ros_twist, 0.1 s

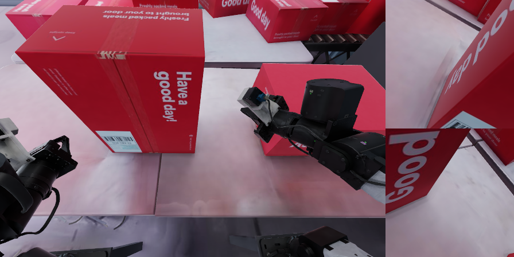R 339 -179 217, 73 47 -49, 68 -58 46, 0. L 266 281 216, 92 11 -36, 25 -89 38, 0. Camera 69 -4 555, 54 -6 -84, -6 -100 3

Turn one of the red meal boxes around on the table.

right_twist: {linear: {x: 0.248, y: 0.073, z: -0.018}, angular: {x: -0.12, y: -0.74, z: 0.99}}
right_gripper: {position: 0.000}
left_twist: {linear: {x: 0.003, y: -0.076, z: -0.047}, angular: {x: -0.76, y: -0.57, z: 0.38}}
left_gripper: {position: 0.000}
